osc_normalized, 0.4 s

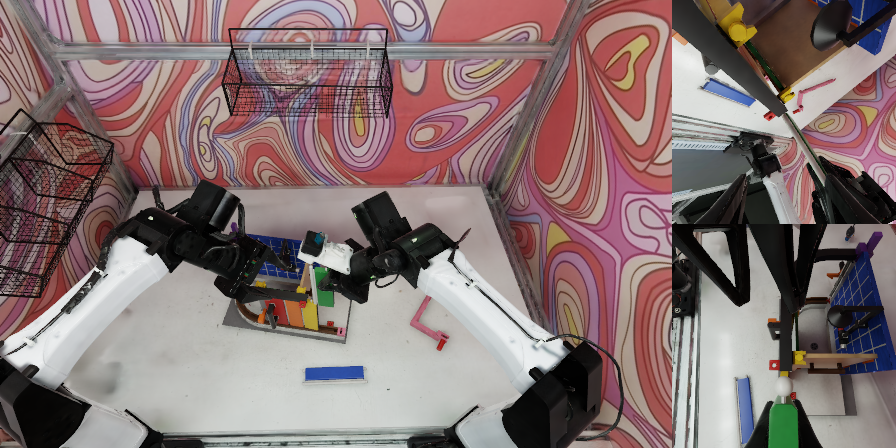R 252 -41 247, 12 69 -71, 98 -17 0, 11. L 250 54 259, 5 -63 -77, 74 -50 46, 54. Camera -120 -59 872, 64 -1 -77, -1 -100 0

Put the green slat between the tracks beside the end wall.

[0.000, -0.001, -0.039, 0.000, 0.000, 0.000, 0.79, 0.000, 0.000, 0.000, 0.000, 0.000, 0.000, -0.26]
